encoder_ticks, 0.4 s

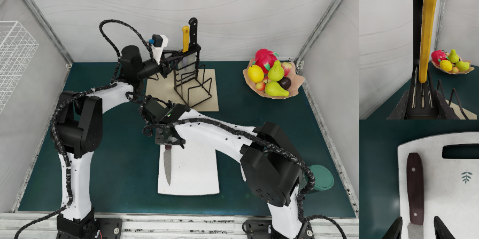R joints 52 121 94 -48 7 51, 301 52 54, 25 13 -96, 2 -99 -13, 41. L joints -15 134 96 38 43 0, 577 20 204, 53 -85 0, -85 -53 0, 32. Camera 5 -10 712, 50 3 -87, 1 -100 -3
2638,3424,3113,1501,2122,2625,41,1875,3574,3135,2480,2532,2052,32

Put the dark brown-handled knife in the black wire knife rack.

2640,3458,3099,1550,2123,2627,42,1875,3574,3135,2480,2532,2052,0
